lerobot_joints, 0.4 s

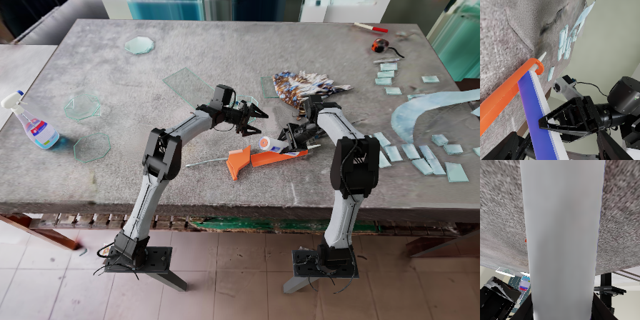R joints 5 116 94 -62 -38 77, 394 -172 112, 3 62 -79, -94 -26 -24, 43. L joints -27 145 124 -15 61 -71, 476 -101 147, -5 -96 -28, 21 -29 93, 74. Camera -171 -29 894, 54 1 -84, 2 -100 0
{"right_j1.pos": 4.9, "right_j2.pos": 115.7, "right_j3.pos": 93.7, "right_j4.pos": -62.2, "right_j5.pos": -37.7, "right_j6.pos": 76.6, "right_grip.pos": 46, "left_j1.pos": -27.5, "left_j2.pos": 144.7, "left_j3.pos": 123.8, "left_j4.pos": -15.1, "left_j5.pos": 61.1, "left_j6.pos": -70.9, "left_grip.pos": 78}

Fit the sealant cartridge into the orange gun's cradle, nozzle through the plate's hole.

{"right_j1.pos": 5.5, "right_j2.pos": 113.9, "right_j3.pos": 91.7, "right_j4.pos": -59.5, "right_j5.pos": -33.8, "right_j6.pos": 78.5, "right_grip.pos": 30, "left_j1.pos": -27.5, "left_j2.pos": 144.7, "left_j3.pos": 123.8, "left_j4.pos": -15.1, "left_j5.pos": 61.1, "left_j6.pos": -70.9, "left_grip.pos": 78}
